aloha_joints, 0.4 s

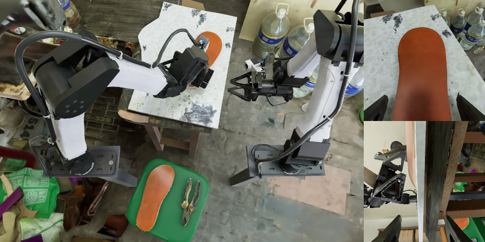R joints -6 132 43 -4 -85 -2, 272 -169 -9, 10 99 -8, -2 -7 -100, 56. L joints -55 114 56 14 -23 -13, 329 -40 39, 72 -32 -62, -48 -87 -10, 91. Camera -117 2 716, 34 1 -94, 0 -100 -1
[-0.959, 1.982, 0.981, 0.244, -0.406, -0.228, 0.99, -0.107, 2.308, 0.749, -0.071, -1.484, -0.041, 0.61]

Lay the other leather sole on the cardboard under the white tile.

[-0.959, 2.029, 0.980, 0.243, -0.406, -0.230, 1.00, -0.107, 2.308, 0.749, -0.071, -1.484, -0.040, 0.61]
